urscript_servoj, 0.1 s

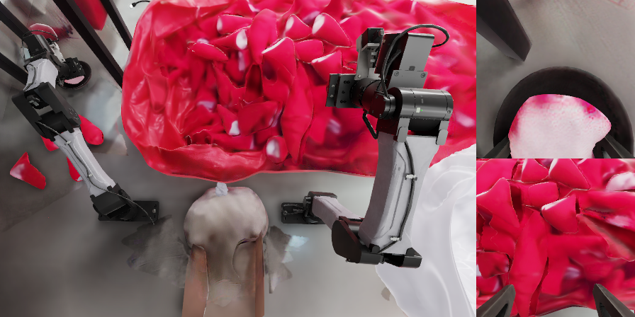R joints -4 65 100 -81 -2 -3, 249 -318 373, 69 -1 -73, 0 -100 0, 80. L joints 30 147 127 -33 0 4, 551 632 42, 52 30 -80, 45 -89 -5, 75. Camera -102 -75 854, 33 2 -94, 2 -100 -1
servoj([-0.0650, 1.1394, 1.7406, -1.4052, -0.0280, -0.0511]) # right
rq_move(32) # right
servoj([0.5307, 2.5647, 2.2201, -0.5711, 0.0041, 0.0681]) # left
rq_move(46) # left

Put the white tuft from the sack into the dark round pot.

rq_move(30) # right
servoj([0.5237, 2.5798, 2.2249, -0.5511, -0.0179, 0.0531]) # left
rq_move(56) # left
